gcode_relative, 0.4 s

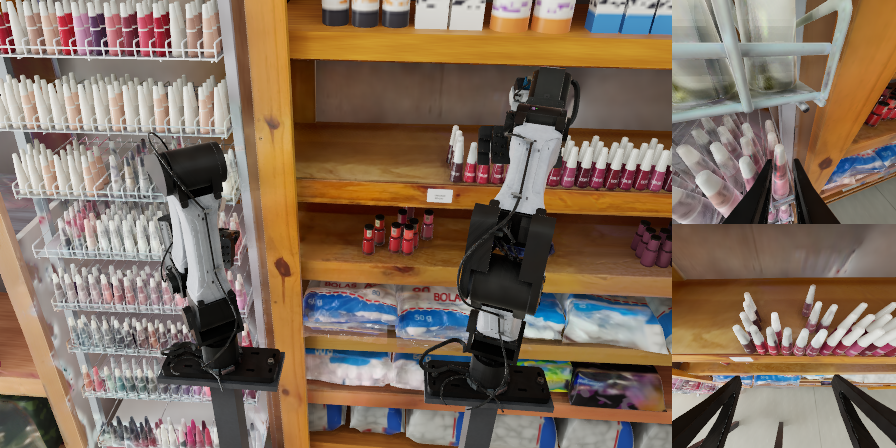R 278 -268 319, 85 3 -53, 2 -100 -2, 95. L 289 282 99, 95 -25 -18, -26 -97 -1, 23. Camera -695 -38 749, 85 8 -53, 9 -100 0

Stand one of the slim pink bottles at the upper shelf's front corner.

T2 G91 G1 X-0.3 Y0.0 Z0.0 A0.0 B0.0 C0.0 S22.8
